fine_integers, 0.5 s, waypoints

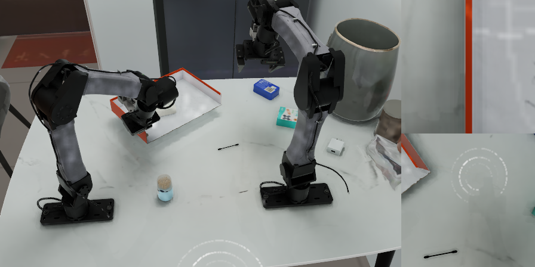R 306 -229 246, 33 11 -94, 2 -99 -11, 92. L 254 146 81, 43 28 -86, 56 -83 1, 3. Camera -735 3 967, 73 -4 -68, -8 -100 -2
30596,-22867,24640,-29878,-16,-5083,9200,25365,14579,8112,-27713,-8564,-7649,313

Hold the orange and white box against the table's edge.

34618,-12511,19462,-29541,1376,-3397,9200,28849,5176,4470,-29702,-3554,-8437,228
